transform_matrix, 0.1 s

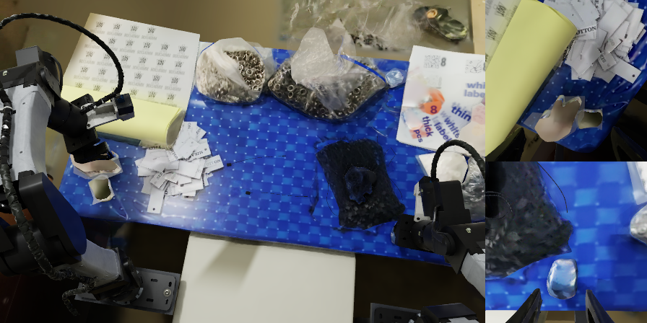R 198 -269 45, 26 1 -97, -4 -100 -2, 45. L 280 400 142, 13 -22 -97, -87 -50 0, 85. Camera -15 56 900, 35 6 -93, 14 -99 -1
right matrix: 0.966 -0.036 0.257 0.198 -0.041 -0.999 0.014 -0.269 0.256 -0.024 -0.966 0.045; gripper: 0.045
left matrix: 0.483 -0.866 0.130 0.280 -0.838 -0.500 -0.218 0.400 0.254 -0.003 -0.967 0.142; gripper: 0.085

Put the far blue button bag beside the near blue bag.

right matrix: 0.932 -0.146 0.331 0.250 -0.147 -0.989 -0.022 -0.268 0.330 -0.028 -0.943 0.085; gripper: 0.046
left matrix: 0.483 -0.866 0.128 0.280 -0.839 -0.499 -0.218 0.401 0.253 -0.002 -0.967 0.142
